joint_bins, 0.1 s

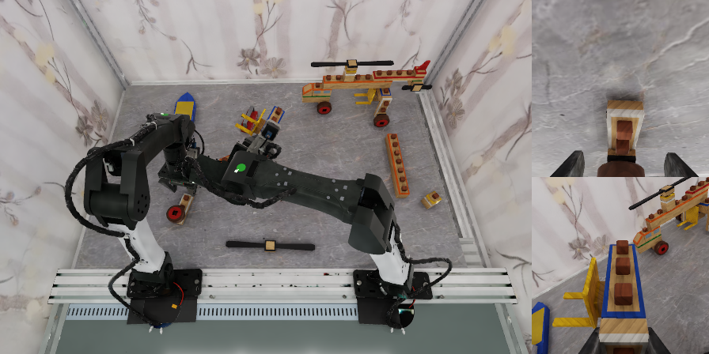R joints 71 119 112 -70 71 97, 301 37 253, 91 -27 -32, -37 -87 -33, 31. L joints -9 107 72 -73 -1 6, 260 278 56, -27 6 -96, -23 -97 0, 58. Camera -127 9 879, 47 2 -88, 1 -100 -2

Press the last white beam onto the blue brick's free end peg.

128 128 128 128 128 128 0 128 128 126 131 128 128 153
